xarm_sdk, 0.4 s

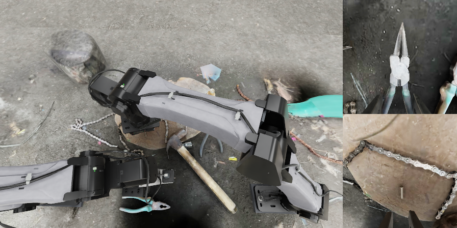R 204 89 316, 7 9 -99, 27 -96 -7, 21. L 52 65 265, 3 -34 -94, -100 -3 -2, 39. Camera 37 -12 808, 40 1 -92, 3 -100 0
right.set_servo_cartesian([204.1, 89.0, 315.8, -176.2, -5.0, 15.2])
right.set_gripper_position(192)
left.set_servo_cartesian([52.2, 64.7, 265.0, -179.0, -19.7, -88.5])
left.set_gripper_position(358)

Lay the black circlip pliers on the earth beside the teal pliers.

right.set_servo_cartesian([202.1, 89.3, 305.6, -177.0, -4.0, 15.1])
right.set_gripper_position(182)
left.set_servo_cartesian([51.6, 65.6, 257.6, -179.1, -18.3, -88.4])
left.set_gripper_position(0)
